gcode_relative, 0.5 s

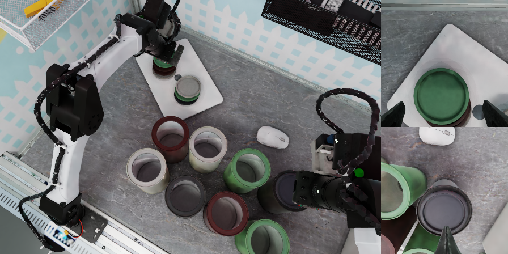R 333 -193 196, 21 7 -97, 31 -95 0, 0. L 576 335 78, 46 4 -89, 5 -100 -2, 99. Camera 135 5 762, 33 17 -93, 48 -88 2

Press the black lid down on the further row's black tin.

T2 G91 G1 X-0.5 Y0.1 Z0.1 A0.0 B0.0 C0.0 S99.8
